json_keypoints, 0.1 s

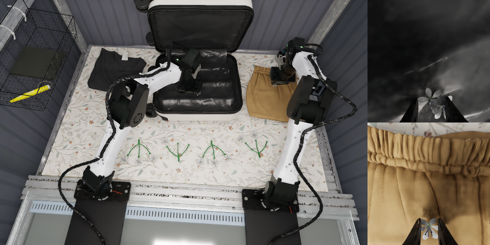R 529 -388 38, 26 2 -97, -1 -100 -2, 22. L 459 -14 40, 28 -28 -92, -26 -94 21, 34. Camera -144 1 862, 47 2 -88, 6 -100 0
{"right": {"points": [498.1, -389.9, 154.4, 529.3, -366.9, 38.9, 529.0, -408.4, 38.0]}, "left": {"points": [425.1, 19.6, 150.6, 451.6, -39.4, 46.0, 465.9, 11.4, 34.8]}}

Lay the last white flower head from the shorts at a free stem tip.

{"right": {"points": [497.5, -389.5, 164.2, 532.0, -368.5, 49.5, 531.8, -406.9, 48.9]}, "left": {"points": [427.6, 20.8, 145.6, 455.9, -36.6, 40.5, 470.0, 14.5, 30.3]}}
